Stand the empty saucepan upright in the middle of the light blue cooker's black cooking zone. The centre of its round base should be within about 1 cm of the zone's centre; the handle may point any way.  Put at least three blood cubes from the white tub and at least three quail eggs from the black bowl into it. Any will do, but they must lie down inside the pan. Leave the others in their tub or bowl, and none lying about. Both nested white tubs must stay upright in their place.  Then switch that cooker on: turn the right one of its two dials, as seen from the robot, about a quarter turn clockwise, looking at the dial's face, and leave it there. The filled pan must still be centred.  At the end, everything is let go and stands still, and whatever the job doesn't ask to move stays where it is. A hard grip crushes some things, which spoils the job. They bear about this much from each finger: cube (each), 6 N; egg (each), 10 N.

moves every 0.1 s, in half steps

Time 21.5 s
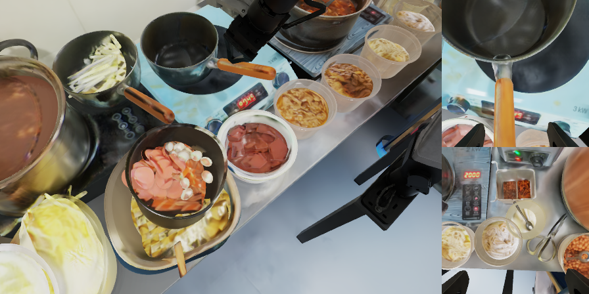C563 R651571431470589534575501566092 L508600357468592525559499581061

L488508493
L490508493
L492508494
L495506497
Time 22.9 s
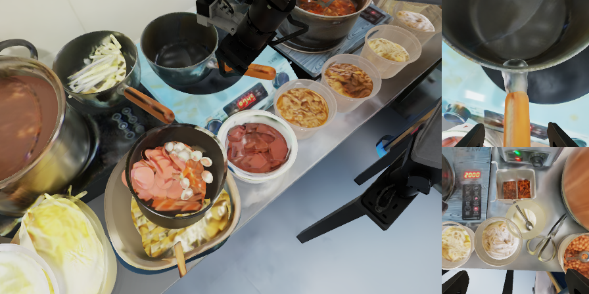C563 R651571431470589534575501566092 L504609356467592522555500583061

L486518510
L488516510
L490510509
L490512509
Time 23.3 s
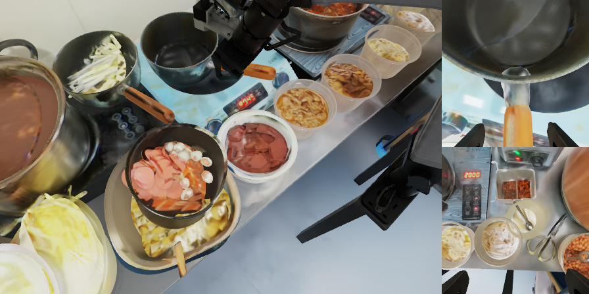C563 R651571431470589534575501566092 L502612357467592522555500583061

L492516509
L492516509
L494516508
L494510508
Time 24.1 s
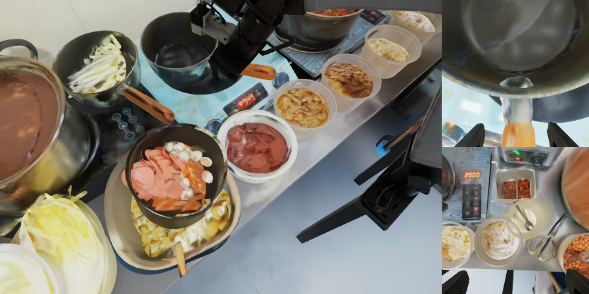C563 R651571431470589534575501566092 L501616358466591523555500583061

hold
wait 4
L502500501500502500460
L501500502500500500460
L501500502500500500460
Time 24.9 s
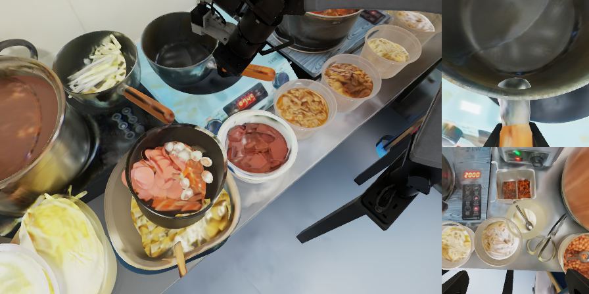C563 R651571431470589534575501566092 L501616358467591523555499583024

L500500500498500501477
L500500500498500501477
L500500500498500501477
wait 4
L500480500501500502490
L499462498502500506490
L500442500504500507490
L500420500505500511490
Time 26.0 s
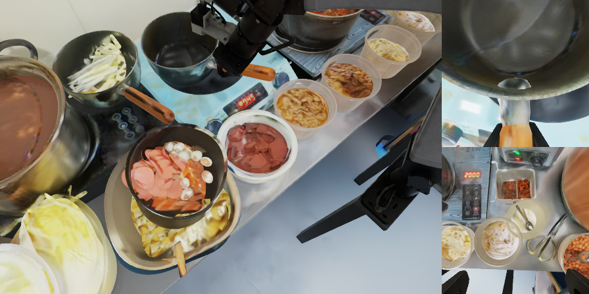C563 R651571431470589534575501566092 L501615358467592523555499583024

L498422501505500511490
L497426503508500512490
L491430507508500514490
L491432507508502514490
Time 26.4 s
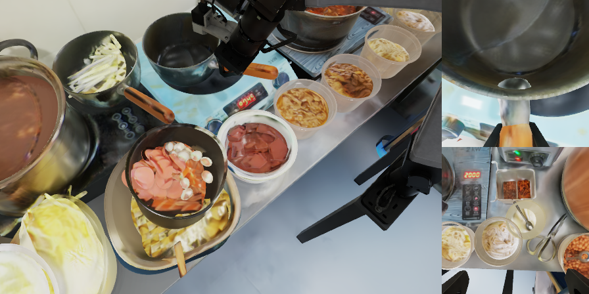C563 R651571431470589534575501566092 L502614357469592522555499583024

L491432507508502514490
L490432507510500514490
L488436510511500516490
L486440510511502518490
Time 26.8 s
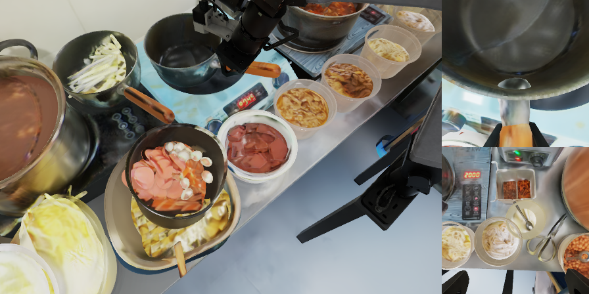C563 R651571431470589534575501566092 L503613356470593520555499583024

L483444513511502518490
L479448514511502518490
L478458517511500518490
L479472514510500514490
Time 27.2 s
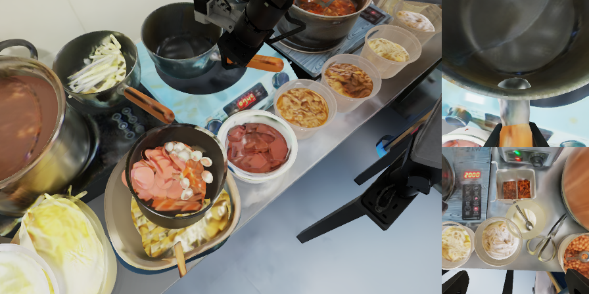C563 R651571431470589534575501566092 L503607356466591523555500583024

L482488511507500509490
L486498510504500505490
L490502507
L491504507
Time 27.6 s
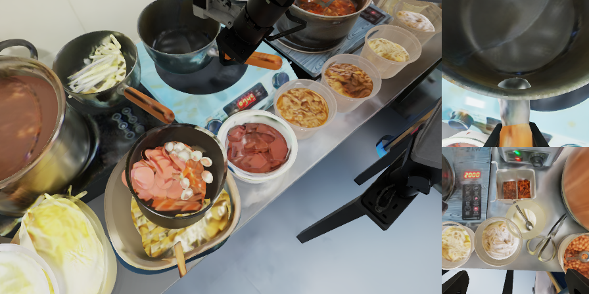C563 R651571431470589534575501566092 L502606357464590524555500583024

L493504506
L495506504
L497508503
L498508501
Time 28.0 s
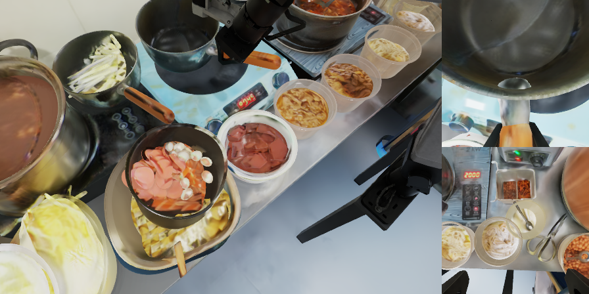C563 R651571431470589534575501566092 L501605357463589525556500583024

L498508501
L498508501
L514504504499514496490
L527500509496526493490
L538508510495534489490
L545514512494538487490
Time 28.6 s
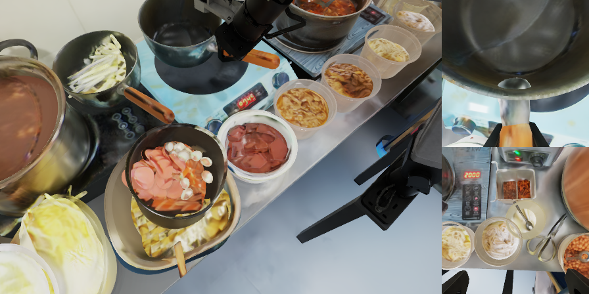C563 R651571431470589534575501566092 L501604359464589527562502578024

L543522506494530485490
L542530501494522485490
L537534498496514485490
L535540498498510486490
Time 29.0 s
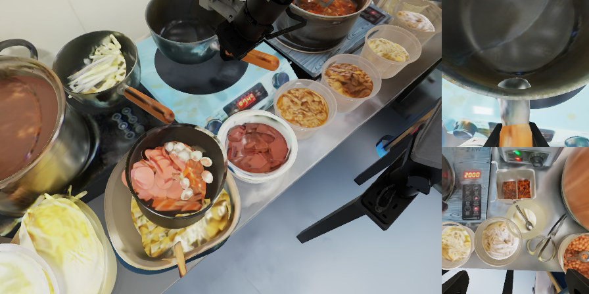C563 R651571431470589534575501566092 L502604359466589529568503573024

L537546498498508484490
L537550498498506484490
L535548498498506486490
L532540501501506489490
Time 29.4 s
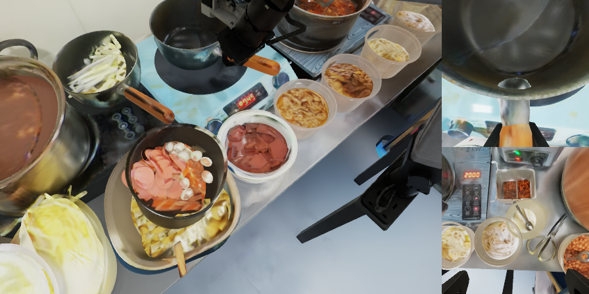C563 R651571431470589534575501566092 L504608358468591527569502573024

L528532504501506489490
L528524504502506491490
L526518505502506491490
L528520504502506491490
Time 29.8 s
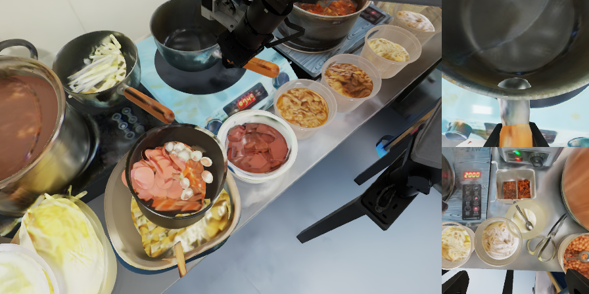C563 R651571431470589534575501566092 L504609358468591528569502572024

L530520502501506489490
L530518502501506489490
L521506502500504494490
L515500500
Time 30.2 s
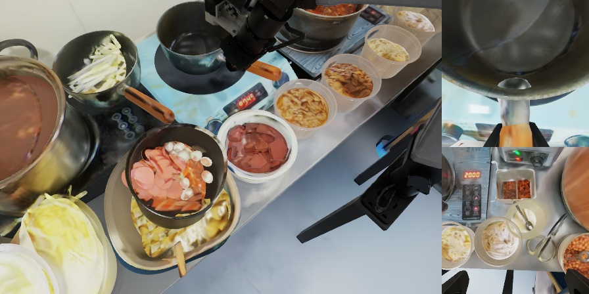C563 R651571431470589534575501566092 L506612359472592529570500571024

L510496497
L507496494
L505494495
L505494495
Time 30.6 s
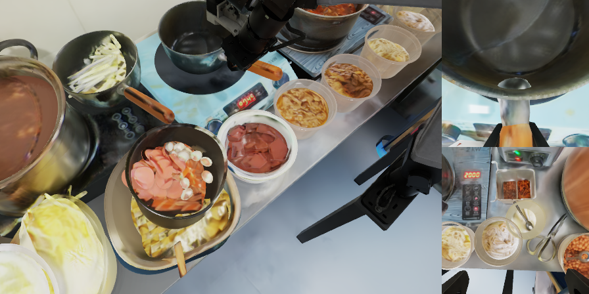C563 R651571431470589534575501566092 L507612359472591529571499571024

L505496495
L503500495
L503504495
L501504498
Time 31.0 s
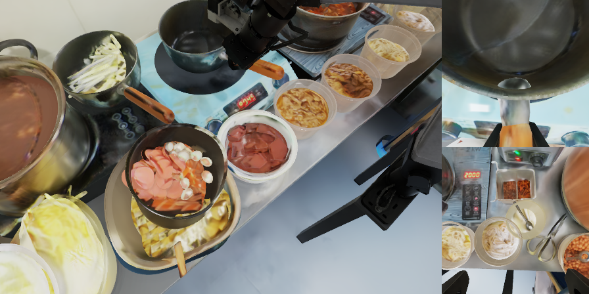C563 R651571431470589534575501566092 L507611359472591529571499571024

L499504498
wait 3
L497508505
L498514509
L498520509
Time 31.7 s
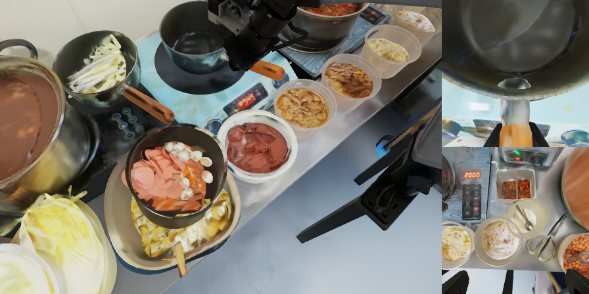C563 R651571431470589534575501566092 L508612359473592528571499571024

L496524509
L495518510
L489516512
L485518513
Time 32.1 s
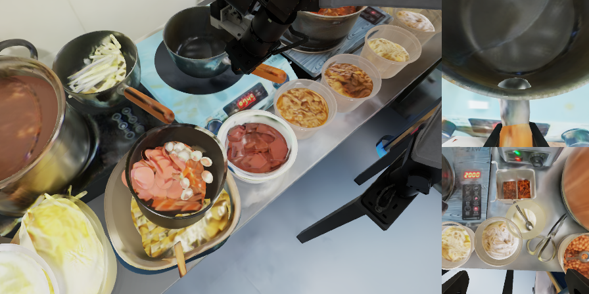C563 R651571431470589534575501566092 L509614358474593528571499570024

L487516512
L489520512
L490524509
L490524509
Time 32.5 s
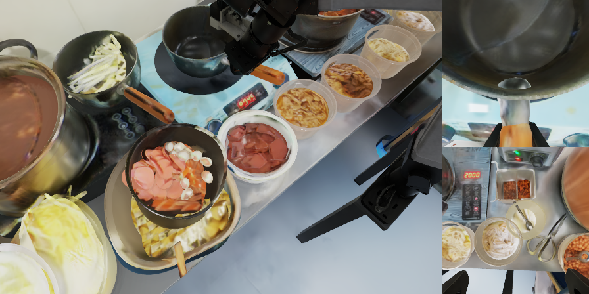C563 R651571431470589534575501566092 L508615359473592529571499570024

L492522509
L493520506
L493520506
L493518506
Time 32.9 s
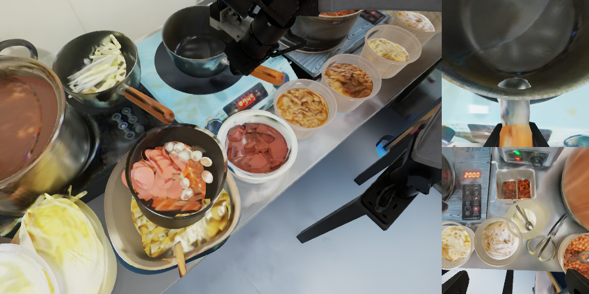C563 R651571431470589534575501566092 L508615359472592529571499570024

L493518506
L493518506
L495518505
L495518505
L495516505499498498524
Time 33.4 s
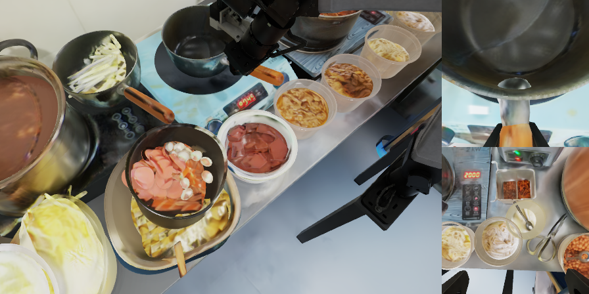C563 R651571431470589534575501566092 L508615359472591529571499570025

L495516504499498498524
L497518503499498498519
L519532486492498486500
L529538477488498481500
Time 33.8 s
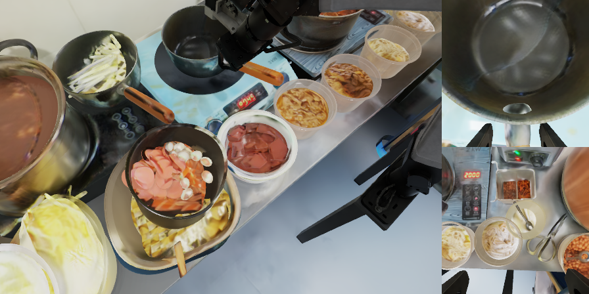C563 R651571431470589534575501566092 L503613363464587535571501570046

L530540475488498479500
L539510468488498479500
L547478460488498481500
L549434446489498484500
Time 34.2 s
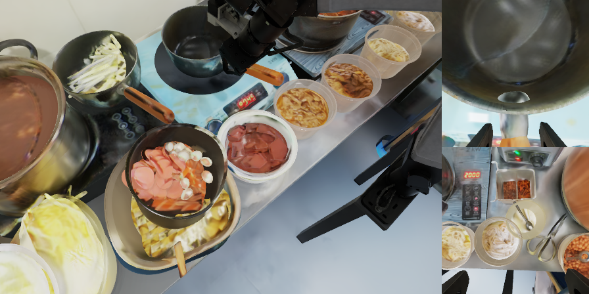C563 R651571431470589534575501566092 L507615361470590531571499570046

L547388439493498491500
L538368421496484495500
L534368401497470497500
L535402388496460493500
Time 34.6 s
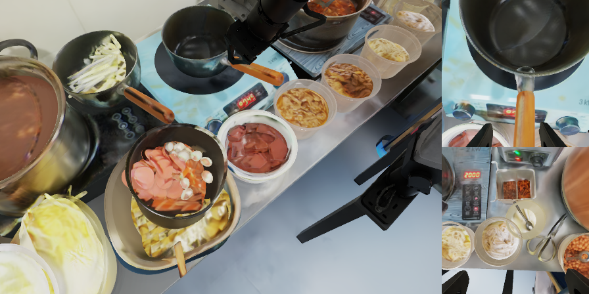C563 R651571431470589534575501566092 L508599353468590529565499576046

L538432385492456488500
L535456405492464488500
L538478408491462490500
L544494406492460494500
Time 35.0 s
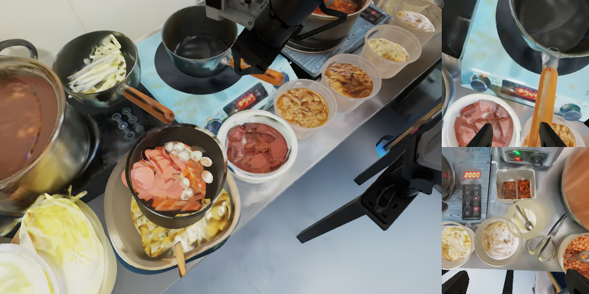C563 R651571431470589534575501566092 L511595342468592522550497586046

L544500415493464496500
L543518419493466496500
L538534429493468498500
L538546429493466498500
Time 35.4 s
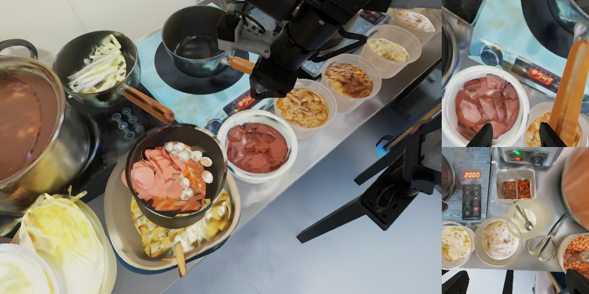C563 R651571431470589534575501566092 L518602332470594515537497593046

L531548433494466502500
L522546438495466505500
L517542443496468507500
L508524454496474509500
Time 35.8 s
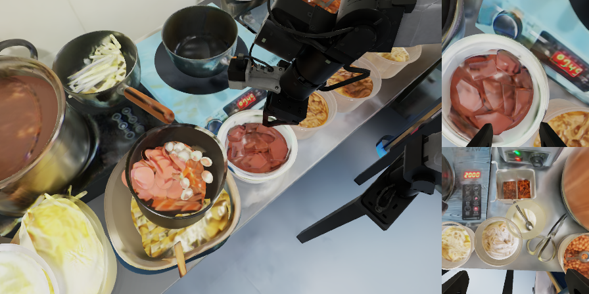C563 R651571431470589534575501566092 L523613325472595509523497597046

L496518466496482509500
L490514472497488511500
L490516472496490509500
L494516473495492505500
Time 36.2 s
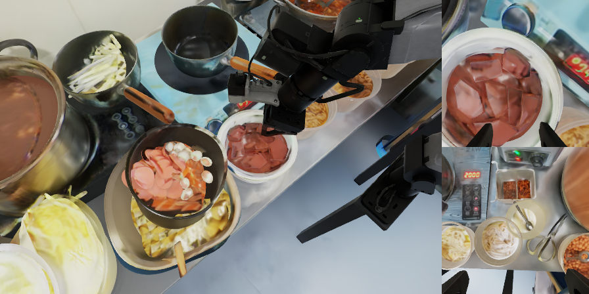C563 R651571431470589534575501566092 L522619323469595509519497598046

L493510475495492505500
L495510476495494504500
L497512476494494502500
L499514475494494502500
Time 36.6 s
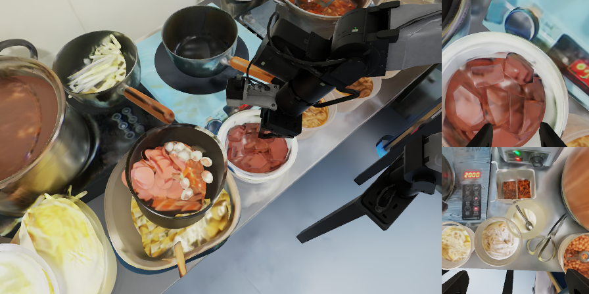C563 R651571431470589534575501566092 L521620323467594509518497598046

L501518475494494500500
L502518477493494498500
L502512477493494498500
L502508479493496498500
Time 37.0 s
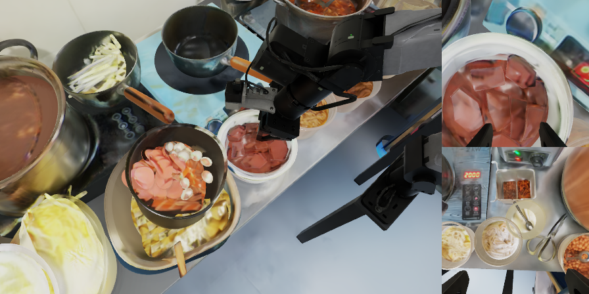C563 R651571431470589534575501566092 L520622323466593509517497598046

L506506477493496498500
L508506477491496496500
L508506477491496496500
L508506477493496496500
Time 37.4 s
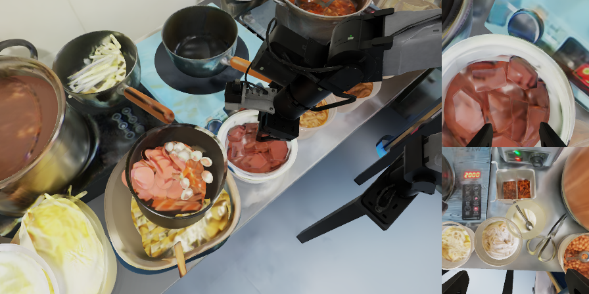C563 R651571431470589534575501566092 L520622322465593508517497599046

L509506479493496496500
L510506485495498495500
L510504491
L511504495
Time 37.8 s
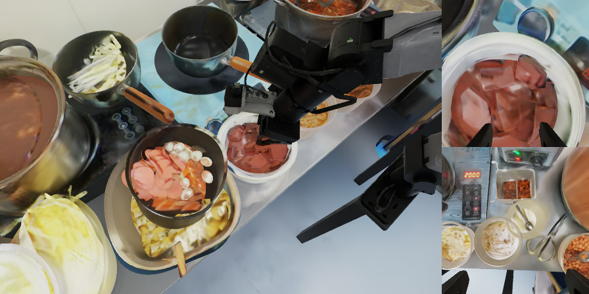C563 R651571431470589534575501566092 L520623320465594506515499599046

L510502497
L506502498
hold
hold
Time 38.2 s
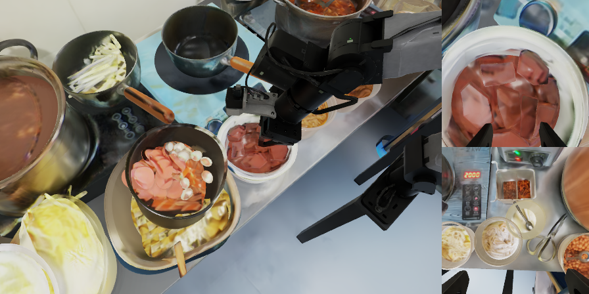C563 R651571431470589534575501566092 L521623320467594505515500599046

hold
hold
L497502497501500502483
L494506493501500502483
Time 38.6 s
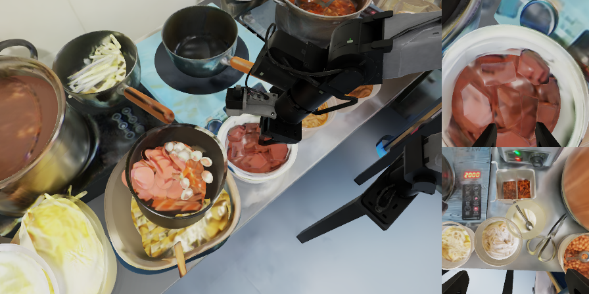C563 R651571431470589534575501566092 L521624319467594505514500599034

L491510492501502502491
L486510494
L482510495
L482508501
